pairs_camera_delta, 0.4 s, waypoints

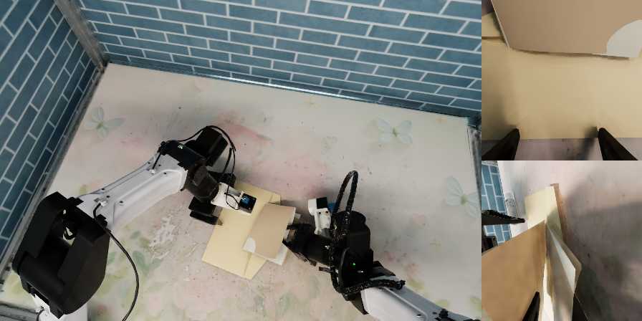R 94 174 731, -75 -15 64, 48 54 69, 27. L -39 116 764, 38 52 77, -38 84 -38, 80. Camera 763, 0 -42 -91

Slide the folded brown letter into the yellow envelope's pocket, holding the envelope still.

R: position x=+1 y=+8 z=+3 rotation rx=-0.6 ry=-0.1 rz=+0.0 grip=+1 | L: position x=-1 y=+9 z=+7 rotation rx=-1.1 ry=-0.9 rz=+0.9 grip=+1
